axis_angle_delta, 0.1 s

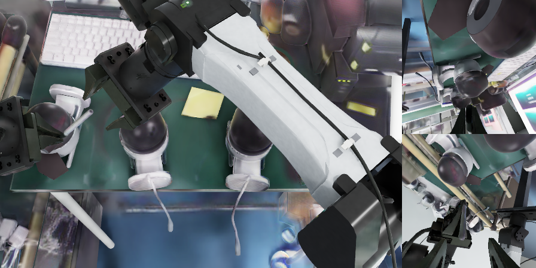R 282 121 240, -9 66 -75, -68 -59 -44, 51. L 274 211 164, 35 -48 -80, 94 21 28, 9. Camera 5 1 727, 44 -4 -90, -2 -100 4

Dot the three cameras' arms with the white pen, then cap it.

right position: 0.2 1.5 -1.0; rotation: 0.49 -0.59 -0.64 0.8; gripper: 5.0
left gripper: 0.0
